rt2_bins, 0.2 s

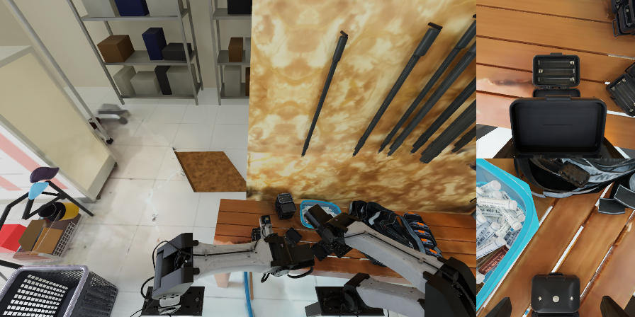R 189 -300 77, 23 -43 -87, -87 -49 1, 74. L 149 -18 128, 52 5 -85, 8 -100 -1, 61. Camera -79 67 854, 67 1 -74, 0 -100 -2

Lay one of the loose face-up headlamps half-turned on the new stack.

0 128 128 128 128 128 128 57 138 129 126 127 145 126 117
